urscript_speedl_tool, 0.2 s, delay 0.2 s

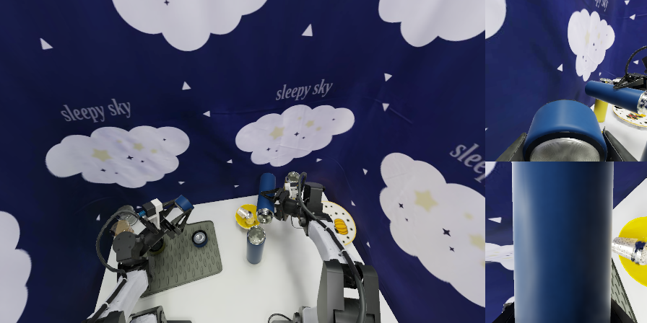R 86 657 436, -82 30 49, 24 95 -18, 65. L -205 594 369, 66 -14 74, 74 -7 -67, 65. Camera 865, 0 72 70, 100 0 0

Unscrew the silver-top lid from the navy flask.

speedl(in_tool([-0.008, 0.043, -0.020, -0.18, 0.02, 0.67]), a=5) # right
rq_move(189) # right
speedl(in_tool([0.000, 0.000, 0.000, 0.00, 0.00, 0.00]), a=5) # left
rq_move(188) # left
